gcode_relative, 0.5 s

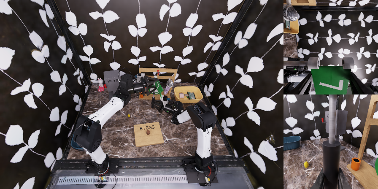R 403 -35 143, 42 90 6, 91 -42 0, 22. L 376 -25 369, 27 -96 1, 0 1 100, 66. Camera -131 74 873, 64 -2 -77, -1 -100 1

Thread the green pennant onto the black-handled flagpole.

T1 G91 G1 X-0.6 Y0.8 Z1.4 A0.1 B-0.1 C-0.2 S9.0
T2 G91 G1 X-0.5 Y0.4 Z-20.8 A-0.4 B1.3 C-0.6 S54.5
